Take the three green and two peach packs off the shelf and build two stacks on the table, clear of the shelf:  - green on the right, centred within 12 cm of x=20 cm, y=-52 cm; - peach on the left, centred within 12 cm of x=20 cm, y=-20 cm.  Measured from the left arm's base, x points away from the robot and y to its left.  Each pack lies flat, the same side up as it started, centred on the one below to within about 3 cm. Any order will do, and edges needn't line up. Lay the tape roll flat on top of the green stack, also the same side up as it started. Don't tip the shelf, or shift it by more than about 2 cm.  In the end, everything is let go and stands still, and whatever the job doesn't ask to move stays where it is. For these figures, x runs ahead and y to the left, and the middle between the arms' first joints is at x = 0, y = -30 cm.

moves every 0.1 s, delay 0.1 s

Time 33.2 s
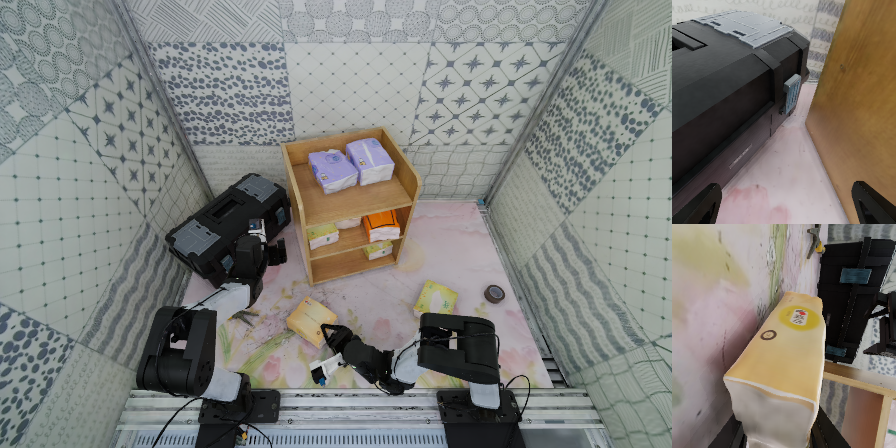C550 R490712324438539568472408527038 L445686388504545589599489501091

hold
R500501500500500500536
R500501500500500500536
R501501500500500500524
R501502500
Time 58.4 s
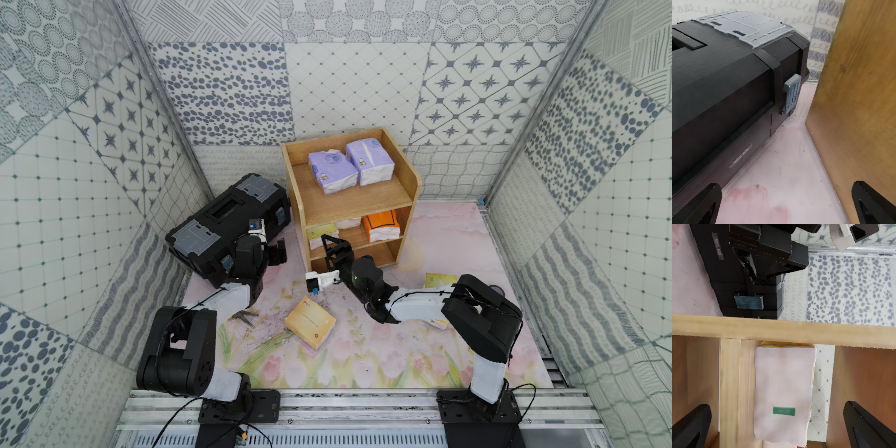C550 R490674371445510583494400508090 L445686388504545589599489501091

R492519536496499497500
R495534517494498495500
R498542502493498495500
R503529484493499496500
R508513473494500497500
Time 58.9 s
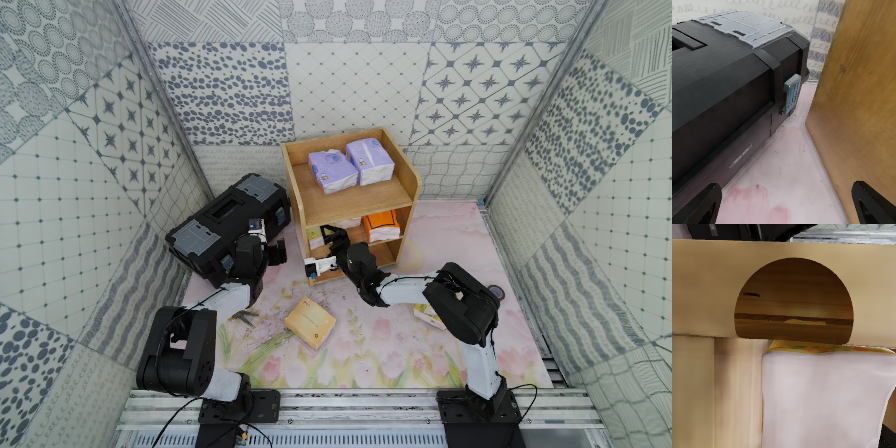C550 R489678385447510584495401509090 L445686388504545589599489501091

R513514466492500495500
R514514461491500494500
R515515462491500493500
R516515463491501494500
R514514467492501494500
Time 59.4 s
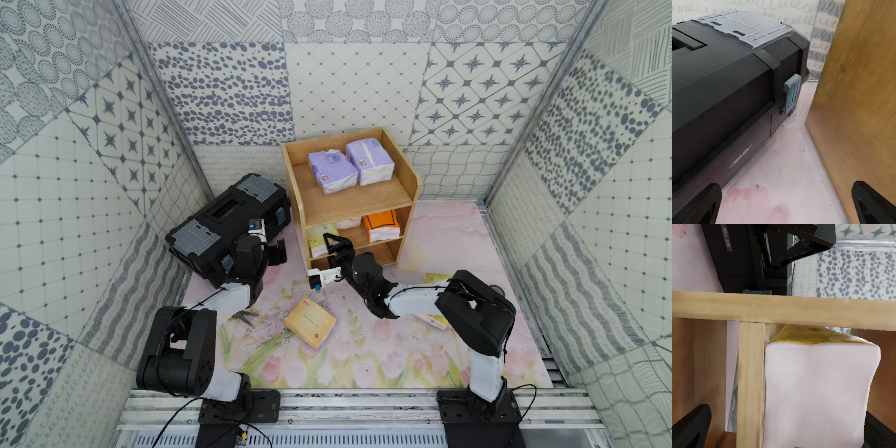C550 R492678374445513583493401511090 L445686388504545589599489501091

R512514470492501495500
R508502480497501498500
R505490488502501501500
R503486494504501502500
R502483496505501503500
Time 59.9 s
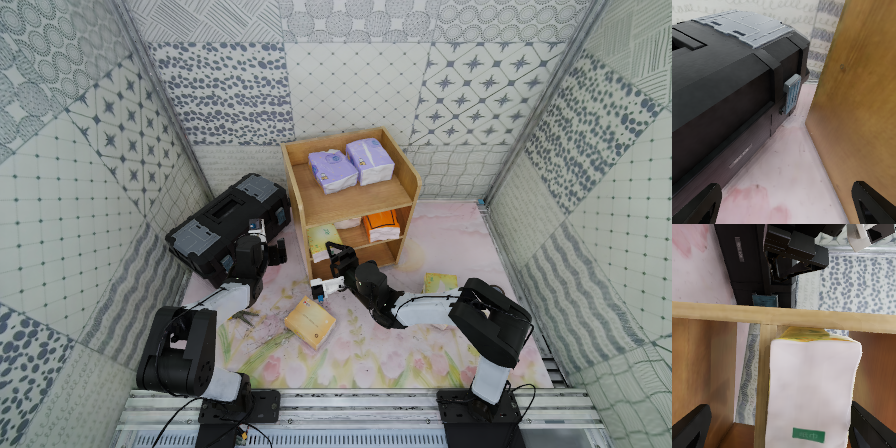C550 R494678367445516582492401513090 L445686388504545589599489501091

R503485496504501502500
R503488495503501502500
R503490495
R503491495
R503493495
